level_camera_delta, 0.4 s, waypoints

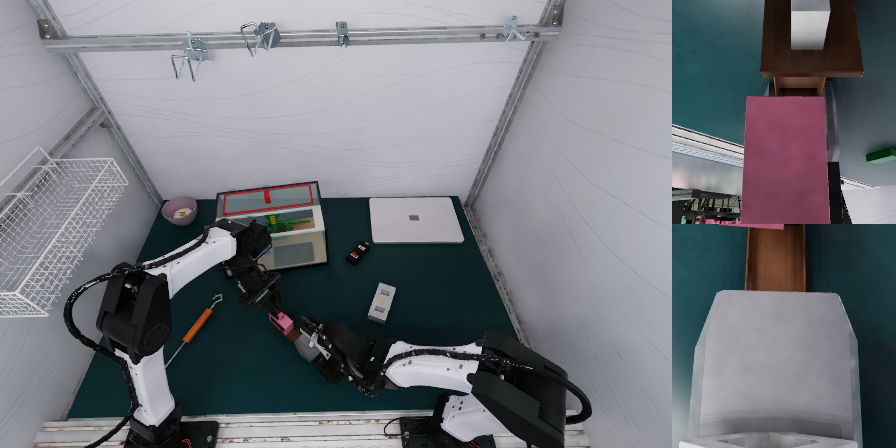R -49 815 301, -51 77 38, 60 0 80, 58. L -157 738 373, 48 78 -40, 64 1 77, 15. Camera 856, -1 74 67, 100 2 0

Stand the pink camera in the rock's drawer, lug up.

R500500500500500500459 L516512497491497488485
